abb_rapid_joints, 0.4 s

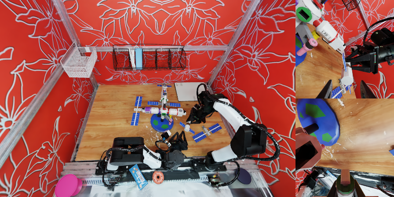R joints 6 85 69 -75 -29 28, 235 -197 153, -6 49 -87, -42 -80 -43, 24. L joints -91 109 47 58 -68 -57, 142 -112 175, 91 -41 -2, -22 -54 81, 44. Camera -148 96 863, 64 -2 -77, -3 -100 1
T_ROB_R: MoveAbsJ [6.1,85.0,69.2,-75.3,-28.9,28.2], vmax, fine, tool0;
T_ROB_R: g_MoveTo 23.7;
T_ROB_L: MoveAbsJ [-91.1,108.9,47.4,58.3,-67.9,-57.4], vmax, fine, tool0;
T_ROB_L: g_MoveTo 43.6;

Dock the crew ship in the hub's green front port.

T_ROB_R: MoveAbsJ [10.2,81.8,68.3,-71.9,-34.7,31.2], vmax, fine, tool0;
T_ROB_R: g_MoveTo 0.4;
T_ROB_L: MoveAbsJ [-91.1,108.8,47.4,58.3,-67.9,-57.4], vmax, fine, tool0;
T_ROB_L: g_MoveTo 44.2;
